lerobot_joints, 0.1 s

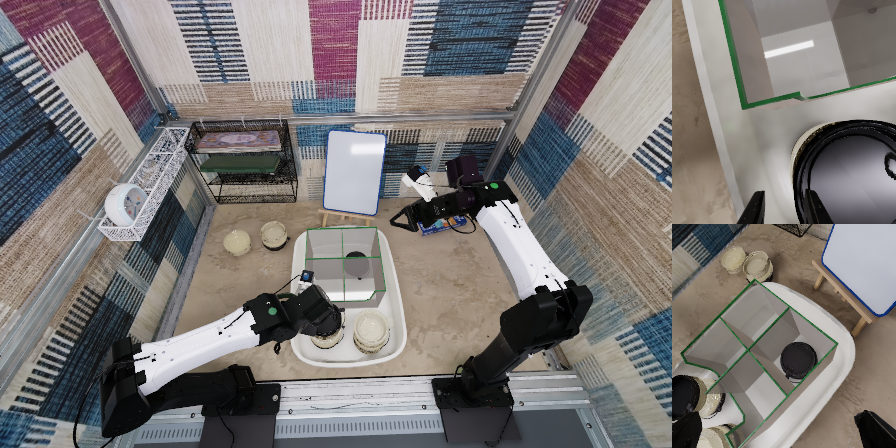R joints 9 93 101 -61 -38 -16, 374 -142 308, 35 69 -64, 68 -65 -33, 92. L joints -60 64 49 -54 -23 -41, 176 133 143, 48 -10 -87, -25 -97 -3, 26. Camera -138 43 891, 64 0 -77, -3 -100 -2
{"right_j1.pos": 9.1, "right_j2.pos": 93.0, "right_j3.pos": 100.6, "right_j4.pos": -61.4, "right_j5.pos": -38.5, "right_j6.pos": -16.4, "right_grip.pos": 99, "left_j1.pos": -59.9, "left_j2.pos": 63.6, "left_j3.pos": 48.8, "left_j4.pos": -54.1, "left_j5.pos": -22.8, "left_j6.pos": -41.2, "left_grip.pos": 28}

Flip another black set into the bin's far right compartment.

{"right_j1.pos": 9.1, "right_j2.pos": 93.0, "right_j3.pos": 100.6, "right_j4.pos": -61.4, "right_j5.pos": -38.5, "right_j6.pos": -16.4, "right_grip.pos": 100, "left_j1.pos": -58.6, "left_j2.pos": 64.6, "left_j3.pos": 47.3, "left_j4.pos": -49.8, "left_j5.pos": -20.9, "left_j6.pos": -39.3, "left_grip.pos": 28}
